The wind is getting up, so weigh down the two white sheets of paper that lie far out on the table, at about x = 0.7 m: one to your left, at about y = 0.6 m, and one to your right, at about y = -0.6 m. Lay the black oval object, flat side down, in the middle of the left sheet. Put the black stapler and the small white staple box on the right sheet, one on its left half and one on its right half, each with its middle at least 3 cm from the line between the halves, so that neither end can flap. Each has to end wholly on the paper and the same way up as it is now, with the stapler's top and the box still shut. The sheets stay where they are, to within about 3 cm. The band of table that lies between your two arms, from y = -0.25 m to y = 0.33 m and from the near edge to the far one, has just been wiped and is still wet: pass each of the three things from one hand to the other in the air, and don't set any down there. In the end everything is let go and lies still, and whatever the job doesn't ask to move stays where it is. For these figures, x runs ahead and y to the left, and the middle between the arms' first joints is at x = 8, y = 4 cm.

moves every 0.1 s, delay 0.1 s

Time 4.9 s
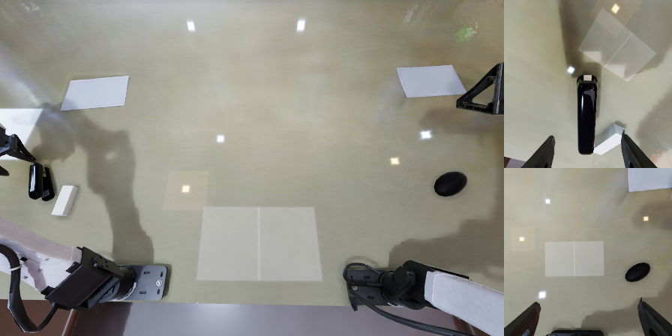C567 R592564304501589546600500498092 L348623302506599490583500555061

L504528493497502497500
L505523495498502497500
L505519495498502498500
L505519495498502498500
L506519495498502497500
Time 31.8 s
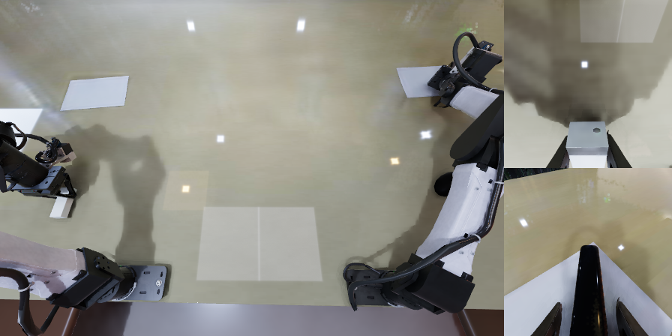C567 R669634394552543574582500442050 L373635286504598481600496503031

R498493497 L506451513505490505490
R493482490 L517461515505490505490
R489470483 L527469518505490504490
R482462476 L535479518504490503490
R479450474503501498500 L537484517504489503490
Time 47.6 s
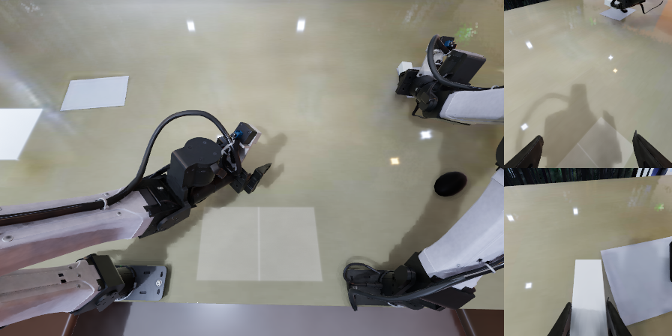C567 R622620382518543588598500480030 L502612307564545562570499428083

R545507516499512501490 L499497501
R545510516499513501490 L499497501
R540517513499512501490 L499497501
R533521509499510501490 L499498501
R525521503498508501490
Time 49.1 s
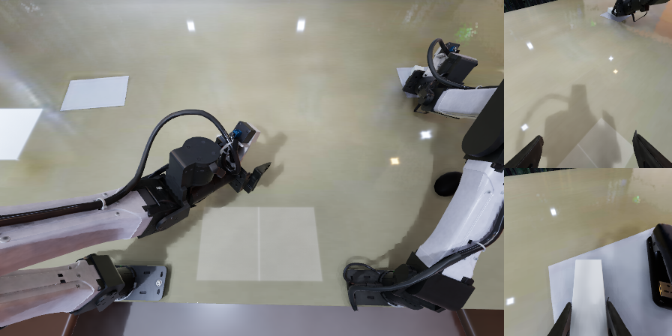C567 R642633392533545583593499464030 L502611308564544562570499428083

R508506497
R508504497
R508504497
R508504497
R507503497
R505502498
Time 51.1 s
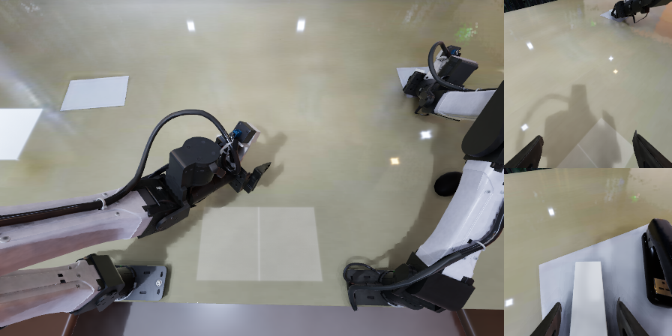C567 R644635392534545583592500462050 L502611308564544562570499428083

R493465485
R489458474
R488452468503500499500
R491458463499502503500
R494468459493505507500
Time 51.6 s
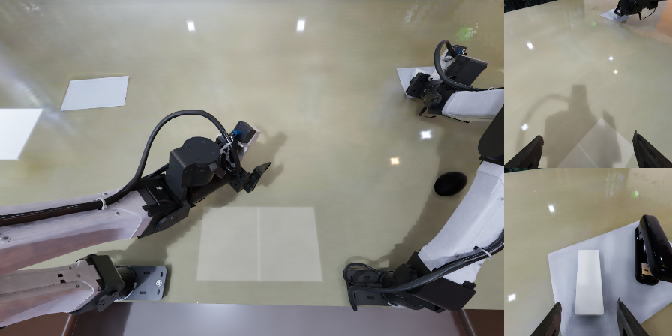C567 R641629384533547581592500462050 L502611308564544562570499428083

R498478455489507511533
R502481454489509511533
R503482454489510512516
R502484453489510512500
R501484453489510512500
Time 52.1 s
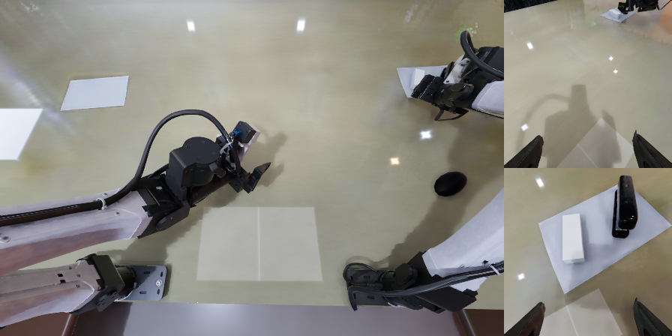C567 R640627367531568566588506453083 L502611308564544562570499428083

R501484454489509512500
R501485454489509512500
R502483457490509512500
R502478461492509511500
R503473465493509511500
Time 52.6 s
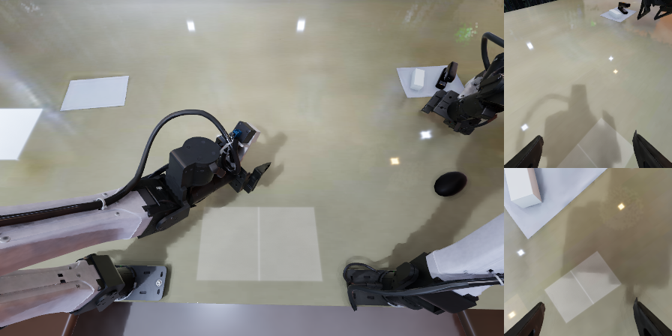C567 R640630346523588541579507439083 L502611308564544562570499428083

R502471466494508511500
R502473467494508511500
R501475466494508511500
R500477466493508512500
R500479466493508512500
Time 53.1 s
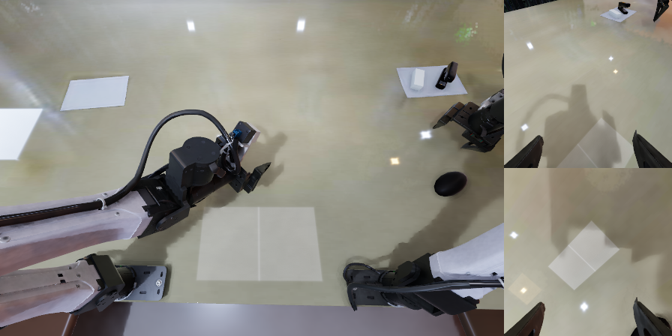C567 R641628327511598518569506428083 L502611308564544562570499428083

R500482466492508512500
R499487465491508513500
R499491467491507512500
R498497478494505510500
R497501481495504509500
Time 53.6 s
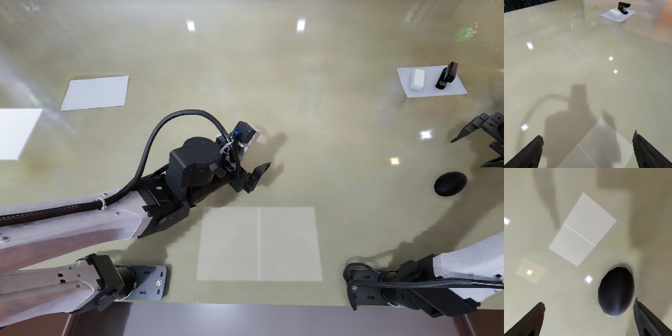C567 R643623312498600502559503420083 L502611308564544562570499428083

R495501482495504509500
R495499482495504509500
R496499485496504508500
R496499488497503507500
R496499490498502506500
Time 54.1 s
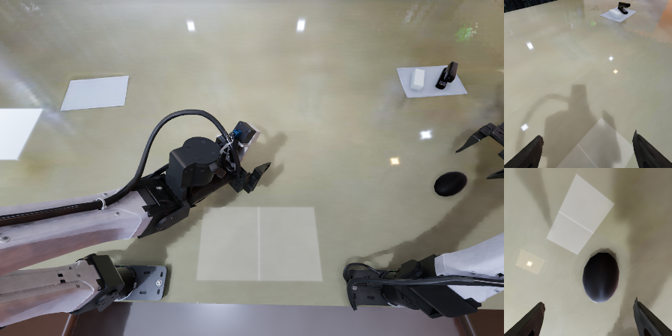C567 R643624304490599493555500416083 L502611308564544562570499428083

R495499491498502506500
R495499491498502506500
R495499491498502506500
R495499491498502506500
R496499494499501505500
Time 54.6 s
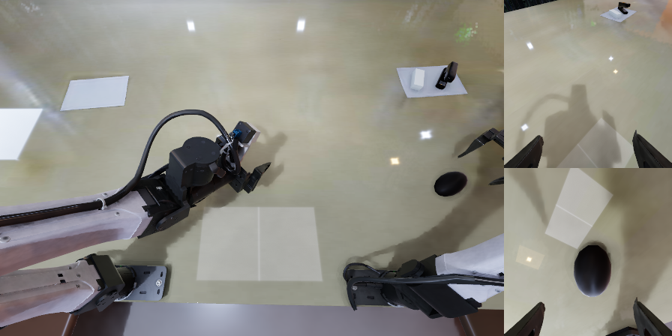C567 R643624301485598489553499415083 L502611308564544562570499428083

R496499497500501504500
R495499499500500503500
R495498498500500503500
R495498498500500503500
R494499499500500503500
R496499500
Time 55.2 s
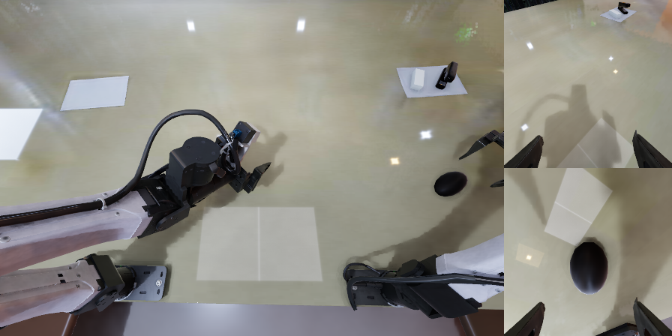C567 R643624300484598488552498415083 L502611308564544562570499428083

R497499500
R498499500
hold
hold
hold
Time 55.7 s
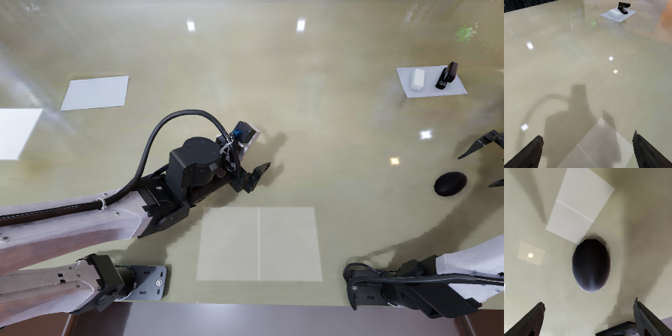C567 R642623300482598488552500414083 L502611308564544562570499428083

hold
R501512498500499500500
R501521498500497500500
R499522496500497501500
R494525493498497503500
R494525493498498502500
R494524494498499502500
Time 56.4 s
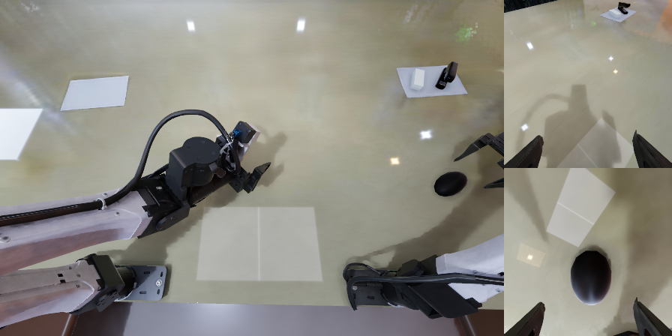C567 R643628300483598490553501415083 L502611308564544562570499428083

R494522493497499503500
R494518494497499503500
R495517494498499502500
R495516494
R494516494
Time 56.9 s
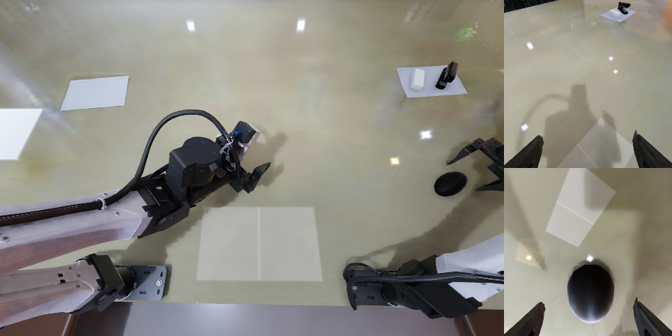C567 R643633300483598490553501415083 L502611308564544562570499428083

R494516494498499502500
R494516494497499502500
R494513494497499502500
R494511494498499502500
R494509494
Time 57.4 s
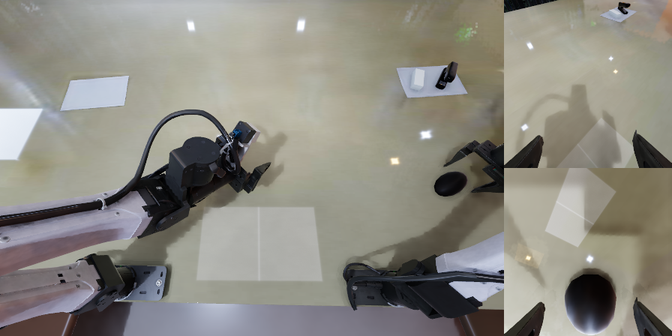C567 R643636300482598490553501416083 L502611308564544562570499428083

R494508494
R494507494
R495507495
R496505496
R498503498
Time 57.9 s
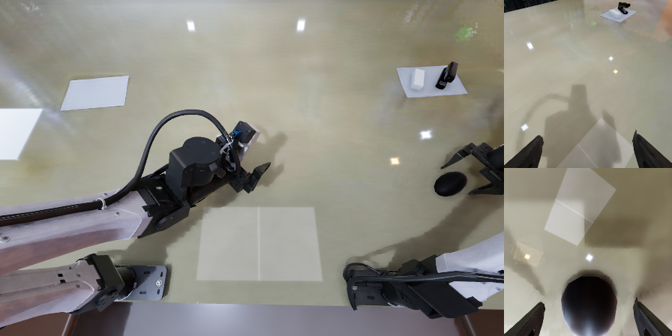C567 R642637299481598488554500416083 L502611308564544562570499428083

R499501499
hold
hold
hold
R500500500500500500460
R500500500500500500460
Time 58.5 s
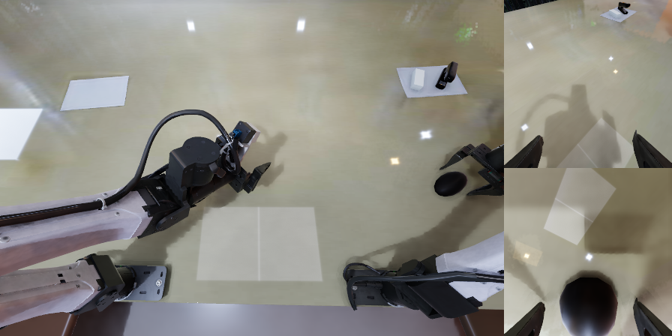C567 R642638298481597488554500416073 L502611308564544562570499428083

R500500500500500500480
R500500500500500500488
R500500500500500500488
R500500500500500500488
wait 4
R500493500
R500486500
R501472501500499499490
R502459503
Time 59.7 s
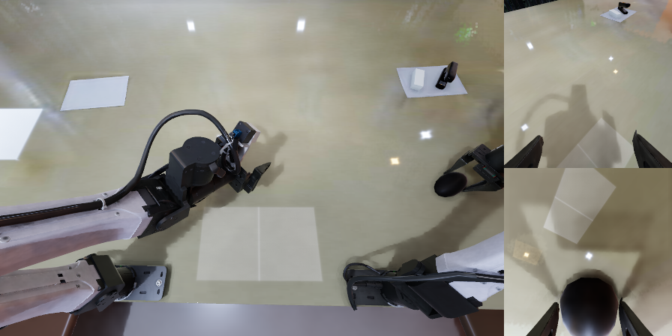C567 R640637297479597486554500416055 L502611308564544562570499428083

R501451509504498496490
R495447513505497494490
R483451514506497494490
R475456518506497493490
R465466517506498494490
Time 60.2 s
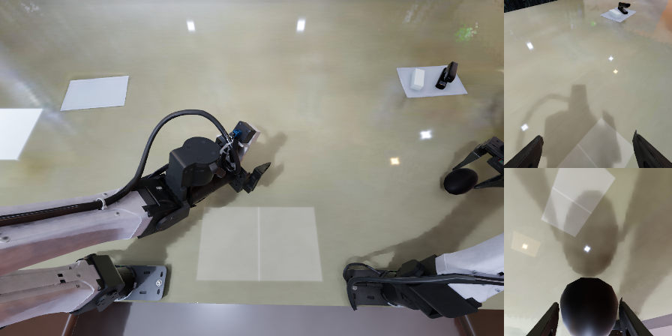C567 R637626297478596484556499417055 L502611308564544562570499428084

R458477512504499497490
R456484510503500498490
R456487511503501498490
R456487512503501498490
R455486512504502498490
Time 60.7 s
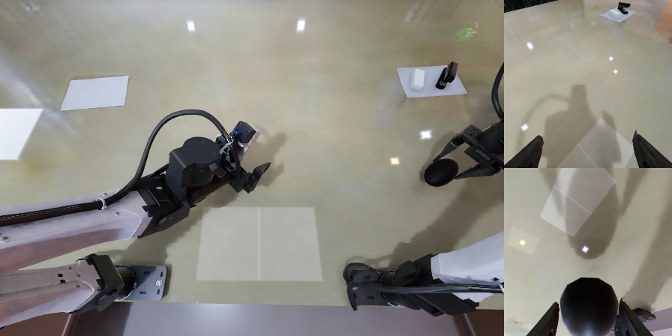C567 R620622301481597483561498421055 L502611308564544562570499428084

R456486512504502498490
R455486511504502498490
R455486511504502499490
R455487510504502499490
R455487510504503499490
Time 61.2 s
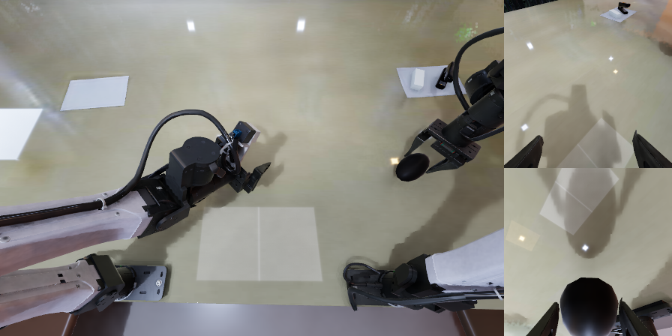C567 R603621304482597482563497423055 L502611308564544562570499428084

R455488510504503499490
R455488510504503499490
R455488509504503500490
R455488509504503500490
R454487509504503500490
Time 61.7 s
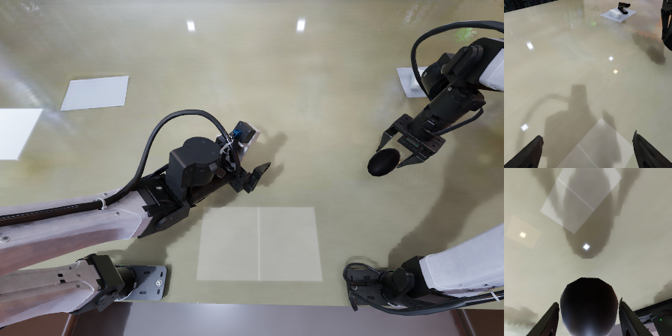C567 R586621308484597482565497424055 L502611308564544562570499428084

R454487509504502500490
R454487510504502500490
R455487512505503500490
R455486515505503501490
R454486517505503501490
